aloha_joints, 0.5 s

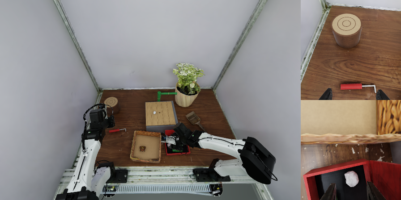R joints 46 77 36 -21 -10 -36, 181 -71 53, 18 44 -88, 98 -13 14, 45. L joints 7 52 43 -31 0 -1, 297 338 203, 76 8 -64, 11 -99 0, 60. Camera -121 62 873, 65 0 -76, -1 -100 -1
[0.115, 0.915, 0.754, -0.538, 0.000, -0.012, 0.64, 0.805, 1.349, 0.624, -0.361, -0.173, -0.625, 0.48]

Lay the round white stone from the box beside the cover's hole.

[0.115, 0.915, 0.754, -0.538, 0.000, -0.012, 0.65, 0.803, 1.411, 0.564, -0.234, -0.176, -0.630, 0.48]
